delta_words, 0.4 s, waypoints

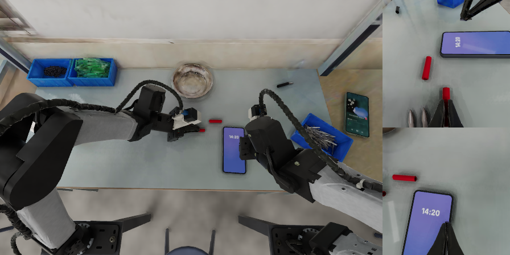R 167 551 186, -8 81 59, 100 4 8, 3. L 7 580 230, 86 50 2, -1 5 -100, 7. Camera 602, -1 93 38, 100 2 0

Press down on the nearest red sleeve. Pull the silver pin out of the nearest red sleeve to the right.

R right 14 down 20 near 10 tipnear 2 cw 2 tipright 3 close 3 L right 3 down 1 near 31 tipnear 3 cw 1 close 1
